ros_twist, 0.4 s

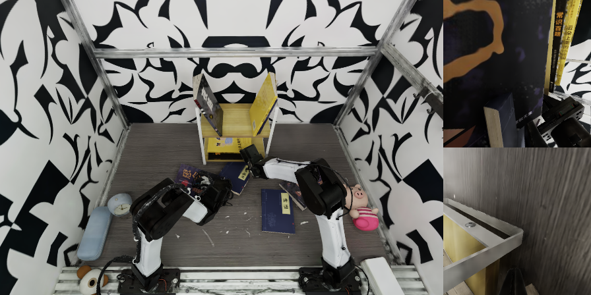R 470 -98 14, 62 -12 -77, -78 -14 -61, 0. L 362 35 30, 79 -35 -50, 44 -24 87, 21. Camera -120 67 891, 62 -1 -78, -1 -100 0

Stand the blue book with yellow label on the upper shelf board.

right_twist: {linear: {x: -0.002, y: 0.002, z: 0.000}, angular: {x: 0.00, y: 0.00, z: 0.00}}
right_gripper: {position: 0.000}
left_twist: {linear: {x: -0.079, y: 0.047, z: 0.034}, angular: {x: -0.12, y: -0.22, z: 0.03}}
left_gripper: {position: 0.000}
